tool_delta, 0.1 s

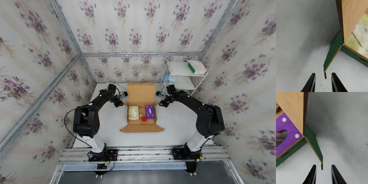R 221 700 443, -35 90 26, 62 2 79, 27. L -152 700 441, 36 90 23, 54 0 -84, 28. Camera 788, 0 77 64, 100 -1 0

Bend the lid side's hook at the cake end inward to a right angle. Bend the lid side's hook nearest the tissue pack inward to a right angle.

R499500503499498499501 L497502505499500498501
